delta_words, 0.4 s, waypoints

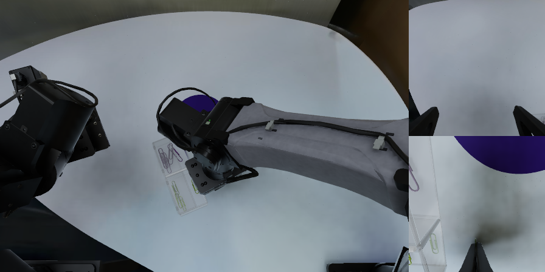R 25 583 140, 0 100 1, 89 0 46, 2. L -240 465 193, -23 77 60, 94 1 34, 92. Camera 599, 0 93 37, 100 0 0

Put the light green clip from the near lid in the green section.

R left 4 up 58 near 7 tipaway 17 cw 1 tipleft 8 close 2 L right 0 open 1
